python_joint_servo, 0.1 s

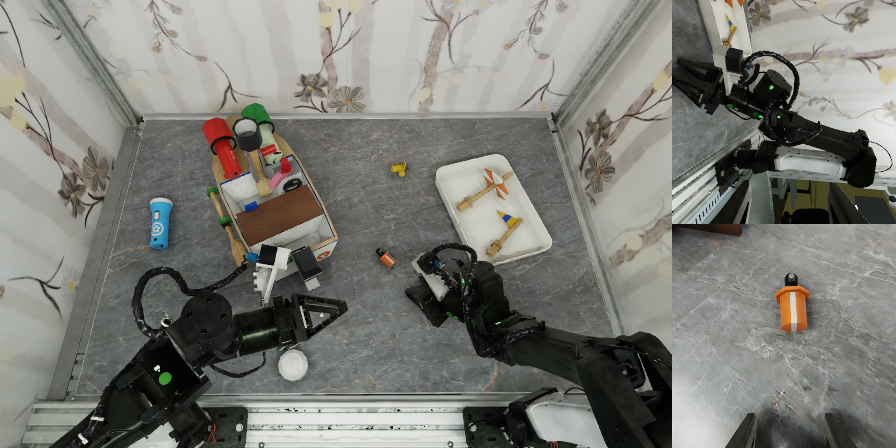R joints 22 82 18 25 -19 -13, 270 -140 15, 52 55 -65, 70 -71 -5, 43. L joints -45 43 33 0 28 -78, 152 40 268, 28 -94 -18, -10 -21 97, 54. Camera 2 36 858, 45 0 -89, 0 -100 0
right.servo_j([0.389, 1.426, 0.311, 0.434, -0.326, -0.226])
right.gripper.move(0.043)
left.servo_j([-0.790, 0.745, 0.580, -0.001, 0.484, -1.359])
left.gripper.move(0.054)

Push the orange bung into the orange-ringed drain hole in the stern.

right.servo_j([0.364, 1.496, 0.221, 0.832, -0.397, -0.199])
right.gripper.move(0.044)
